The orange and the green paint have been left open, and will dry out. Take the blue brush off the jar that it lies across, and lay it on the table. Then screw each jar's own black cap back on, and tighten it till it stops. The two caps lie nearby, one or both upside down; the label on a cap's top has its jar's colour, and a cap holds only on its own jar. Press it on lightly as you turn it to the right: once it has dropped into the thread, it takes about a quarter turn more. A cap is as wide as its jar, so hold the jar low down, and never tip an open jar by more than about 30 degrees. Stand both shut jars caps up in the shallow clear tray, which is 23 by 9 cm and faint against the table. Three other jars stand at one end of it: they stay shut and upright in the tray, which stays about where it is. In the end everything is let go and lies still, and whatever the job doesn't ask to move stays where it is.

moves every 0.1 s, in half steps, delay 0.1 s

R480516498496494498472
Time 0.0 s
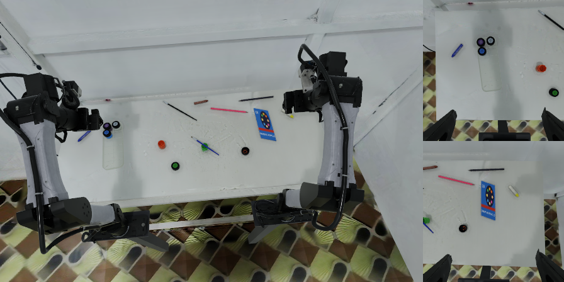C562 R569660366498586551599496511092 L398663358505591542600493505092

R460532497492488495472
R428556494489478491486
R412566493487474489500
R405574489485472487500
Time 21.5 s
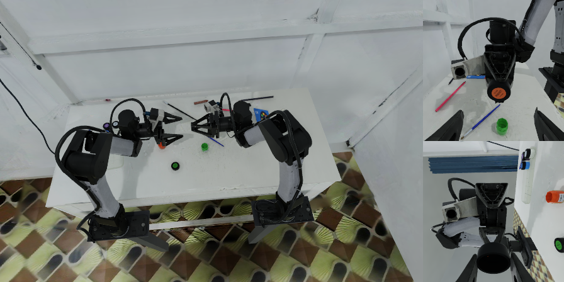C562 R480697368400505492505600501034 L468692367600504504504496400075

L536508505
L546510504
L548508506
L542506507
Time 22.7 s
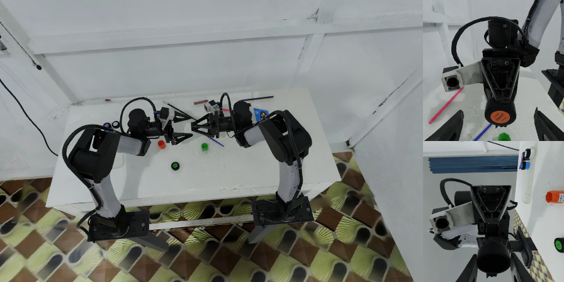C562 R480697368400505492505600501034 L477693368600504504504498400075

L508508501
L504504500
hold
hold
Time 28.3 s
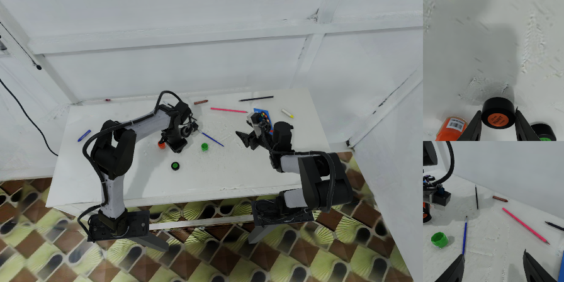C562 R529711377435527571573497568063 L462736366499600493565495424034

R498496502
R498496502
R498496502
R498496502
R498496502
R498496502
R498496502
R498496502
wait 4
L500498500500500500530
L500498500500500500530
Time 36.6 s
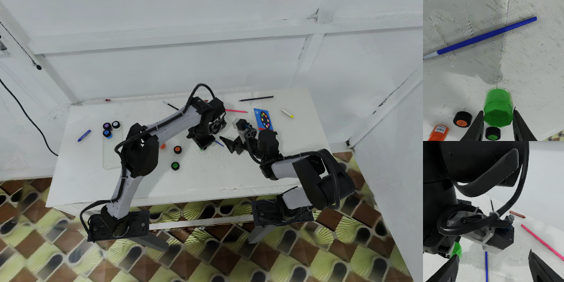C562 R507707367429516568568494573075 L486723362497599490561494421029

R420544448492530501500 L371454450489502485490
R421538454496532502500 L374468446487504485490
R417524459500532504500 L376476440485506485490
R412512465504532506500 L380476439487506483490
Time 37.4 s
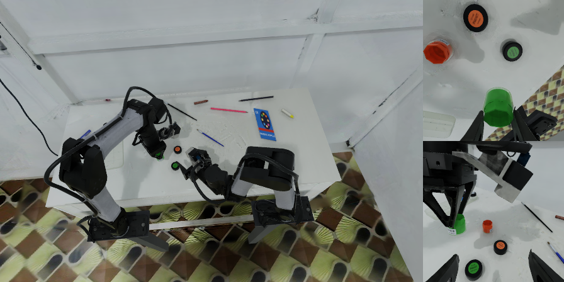C562 R469713346435511575575495566075 L445713347506597478562479424029

R405510453506522506500 L404484442491512483490
R404516450506522504500 L427488452493512483490
R402520446506520502500 L464494469497512488490
R400520446508518501500 L488500477497508490490
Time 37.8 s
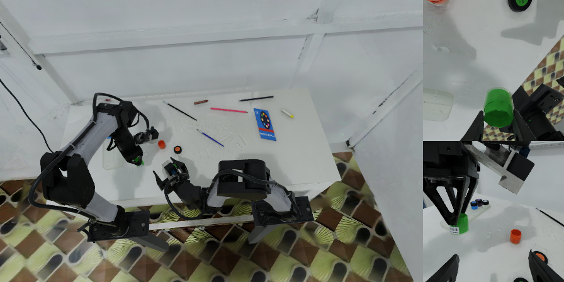C562 R446714334440503580580499560075 L428710340510596473559472424029

R419518458508516499500 L499502482499506492490
R440518467506514494500 L501502482499502492490
R473518484505510492500 L503500484499500492490
R494516496505508492500 L503500484498500494490
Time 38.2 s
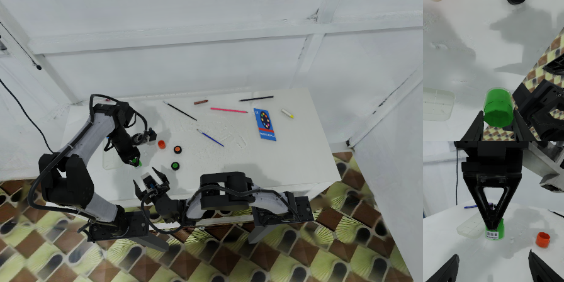C562 R432714327444499583583500556075 L428710339511596473556471422029

R504516500503506492500 L503500490
R504516500503504492500 L501500492
R502514498502502494500 L500500496
R502516496502500494500
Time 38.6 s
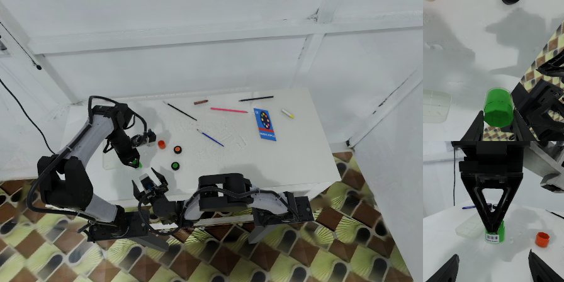C562 R433715328446499584584498554075 L428710338513595472555470422029

R502514496
R500508496
hold
hold
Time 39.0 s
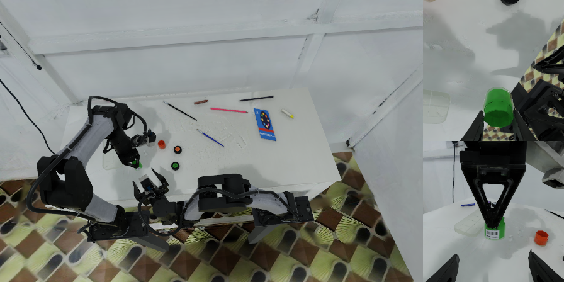C562 R433716327446500584584496554075 L428710338513595472555470422029

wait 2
R497502508
R493502513
R484500525
R477498532
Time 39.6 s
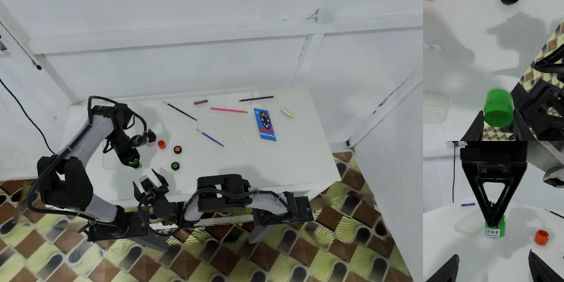C562 R432717327446500584584496554075 L428710337513595472555470422029

R473498542
R472500548
R475500540
R477500532
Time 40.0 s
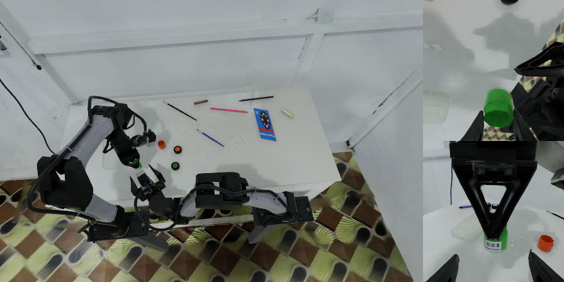C562 R429717332447499585585496553075 L428710337513595472555470422029

R482498525
R484498521
R489500517
R491500513
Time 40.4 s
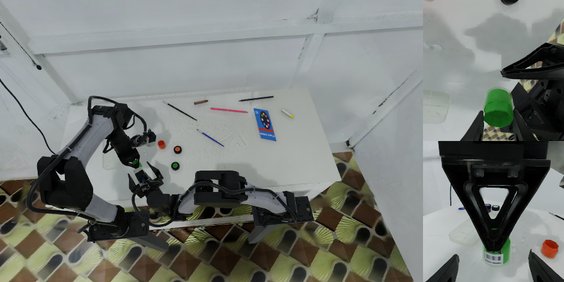C562 R427717335447499585585497553075 L428710337513595472555470422029

R495502512
R495500512
R495500512
R495500512
R497500510
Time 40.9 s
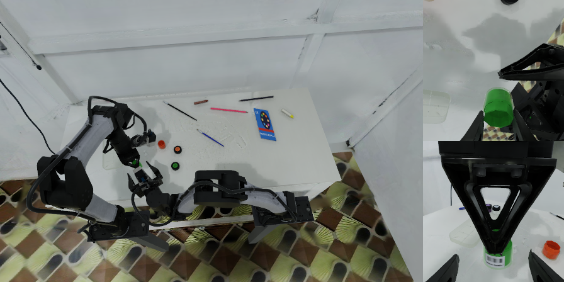C562 R426717335446500584584496554075 L428710337513595472555470422029

R498500506
hold
hold
hold
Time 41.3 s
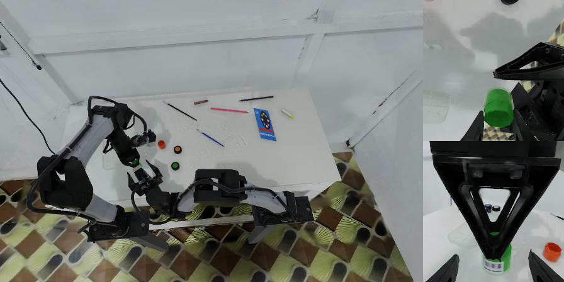C562 R426717336446500584584496554075 L428710337513595472555470422029

R500500500498500500460
R500500500498502500460
R502498500500502502460
R500494500500500502463
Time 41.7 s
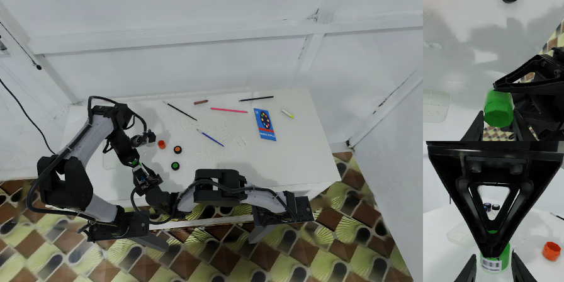C562 R426717337446501584584495554035 L428710337512595472555470422029

R500496498500500502466
R500496498500500502466
R500496498500500502466
R500496498
R500496498
R500496500
R500496498
R500496498
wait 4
L502500500500500498535
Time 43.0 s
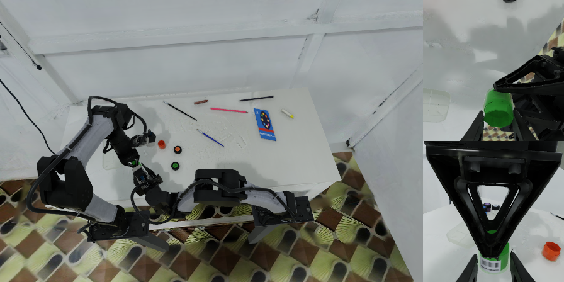C562 R426717337446501584584495554034 L428710337512595472555470422029

L502498500500500498535
L498494504500500500521
L491488507
L488470521502494502500
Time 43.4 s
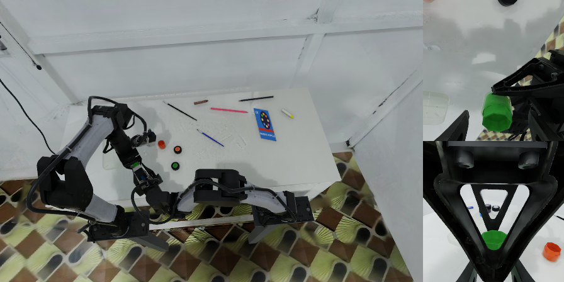C562 R426717337446500584584496554034 L429709337514595472555469423063

L485452535502490504500
L503454544505474508500
L521470540505456512500
L536486527501440514500
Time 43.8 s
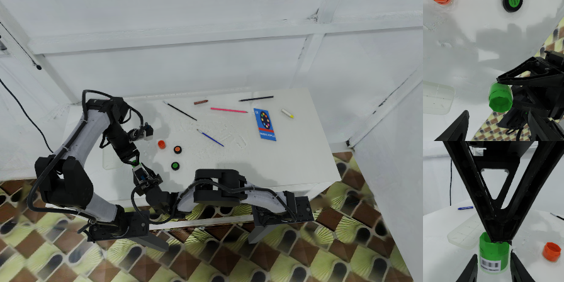C562 R426717337446500584584496554034 L428703341515595474561470426063

L550494522501430516500
L556498522503424516500
L557500520503420518500
L553502516503416518500
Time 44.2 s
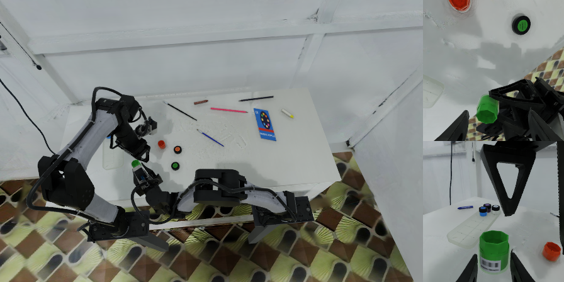C562 R426717337446500584584496554034 L436703344516596479582475448063

L551504516503416518500
L545510516502414520500
L541518515502414522500
L543538515502414526500
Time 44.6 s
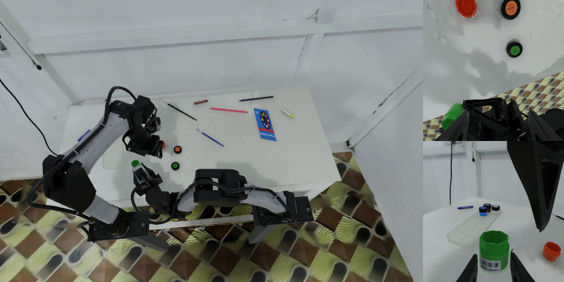C562 R426717337446500584584496554034 L446704347518597487596479481063

L545558516500414526500
L541586511498414528500
L536604507498414530500
L522598504498424528500
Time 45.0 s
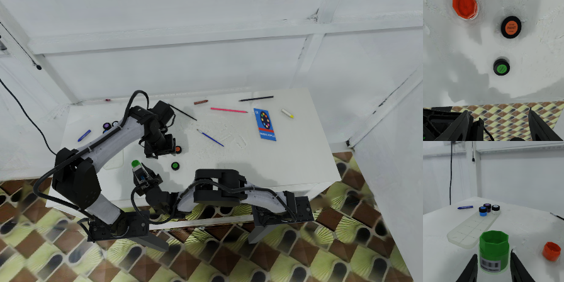C562 R426717337446500584584496554034 L456712350516599495597485518063

L512582503498436526500
L496550506500456522500
L489530507503474518500
L483518507503486516500
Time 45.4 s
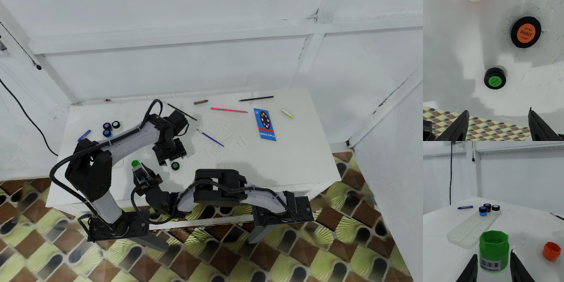C562 R426717337446500584584496554034 L460723351511599495589492544063

L486516505503492514500
L486516505503496514500
L486516505503498514500
L488514505503500512500
